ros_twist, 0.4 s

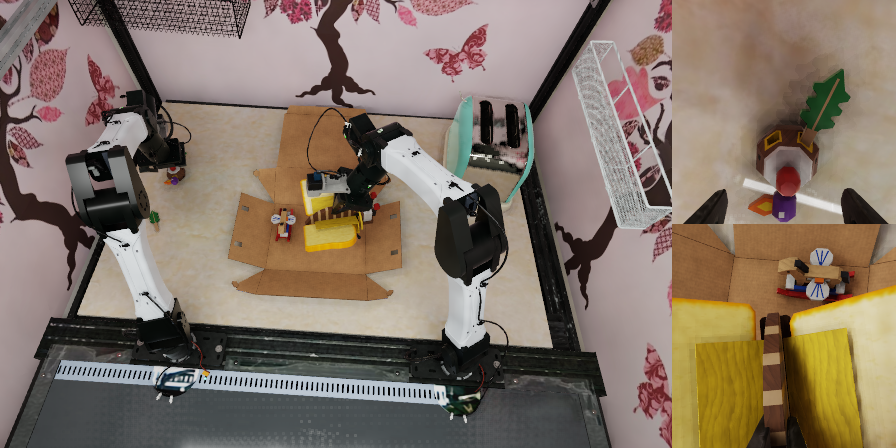R 304 -22 134, -15 48 -86, 97 23 -4, 9. L 460 437 56, 25 7 -97, 26 -97 0, 69. Camera -184 -35 915, 50 1 -87, 6 -100 2

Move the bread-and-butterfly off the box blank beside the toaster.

right_twist: {linear: {x: -0.001, y: 0.000, z: 0.000}, angular: {x: 0.01, y: -0.01, z: 0.00}}
right_gripper: {position: 0.000}
left_twist: {linear: {x: 0.000, y: 0.000, z: 0.000}, angular: {x: 0.00, y: 0.00, z: 0.00}}
left_gripper: {position: 0.070}
